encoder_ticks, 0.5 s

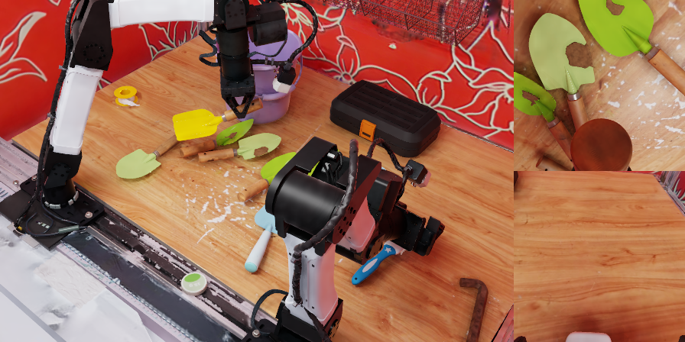R joints 5 83 17 39 16 -1, 351 -318 69, 88 -19 -44, -15 -98 13, 92. L joints -35 114 109 -82 1 14, 316 83 159, 6 -4 -100, -74 -67 -1, 21. Camera -440 -563 856, 59 47 -66, 63 -78 1
2103,2995,2239,2490,2226,2041,92,1650,3342,3288,1113,2054,2205,21

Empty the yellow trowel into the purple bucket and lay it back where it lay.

2103,2995,2239,2490,2226,2041,92,1629,3360,3187,1130,2096,1897,9
